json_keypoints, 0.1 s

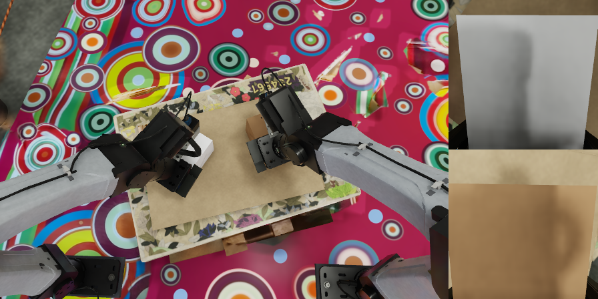R 288 -120 257, 29 11 -95, 40 -92 2, 92. L 237 103 256, 26 -15 -95, -52 -85 -1, 91. Camera 50 -21 938, 32 2 -95, 3 -100 -2
{"right": {"points": [253.1, -132.4, 371.4, 265.8, -68.4, 256.3, 310.2, -170.7, 258.4]}, "left": {"points": [205.9, 121.5, 370.5, 208.4, 56.4, 255.5, 266.4, 150.6, 256.7]}}

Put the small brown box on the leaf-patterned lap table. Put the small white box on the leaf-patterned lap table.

{"right": {"points": [246.1, -133.8, 423.3, 263.6, -66.0, 310.9, 308.2, -168.8, 311.7]}, "left": {"points": [201.5, 121.9, 421.7, 208.9, 51.2, 309.9, 267.6, 146.5, 309.6]}}
